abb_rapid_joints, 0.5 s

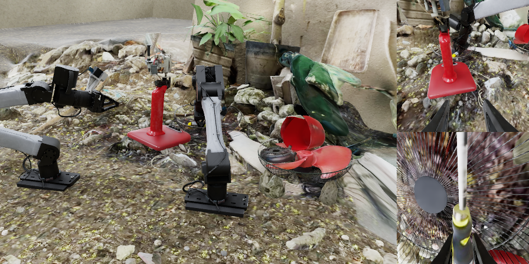R joints 17 135 116 -54 -1 92, 504 -143 50, 27 11 -96, -93 -24 -29, 27. L joints -59 27 33 -25 -16 -7, 168 113 251, 71 -63 -31, -66 -75 2, 46. Camera -841 -418 622, 89 19 -41, 21 -98 0
T_ROB_R: MoveAbsJ [16.9,135.0,115.9,-54.1,-1.3,91.9], vmax, fine, tool0;
T_ROB_R: g_MoveTo 27.3;
T_ROB_L: MoveAbsJ [-58.8,26.9,32.8,-24.8,-15.9,-6.6], vmax, fine, tool0;
T_ROB_L: g_MoveTo 46.1;

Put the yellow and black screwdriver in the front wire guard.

T_ROB_R: MoveAbsJ [16.2,136.4,115.5,-53.6,-2.5,92.0], vmax, fine, tool0;
T_ROB_R: g_MoveTo 0.0;
